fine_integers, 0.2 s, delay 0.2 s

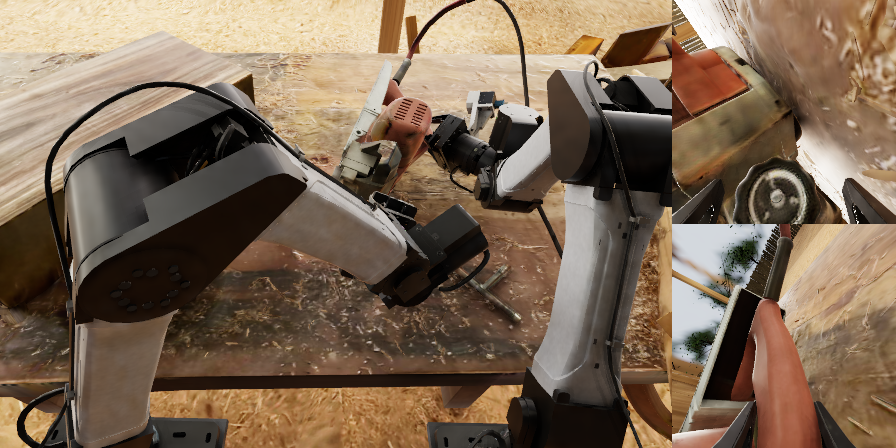R 538 -165 79, 75 65 -14, 25 -47 -85, 43. L 317 -51 61, 86 21 -47, -51 37 -78, 85. Camera -77 1 542, 63 -1 -77, 1 -100 2
53783,-16482,7925,-18007,2888,-10246,4322,31731,-5146,6067,-12810,16607,-5079,8488

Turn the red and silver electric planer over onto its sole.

54067,-16988,7433,-18060,3127,-10307,0,31835,-5077,5957,-12821,16667,-5092,8580
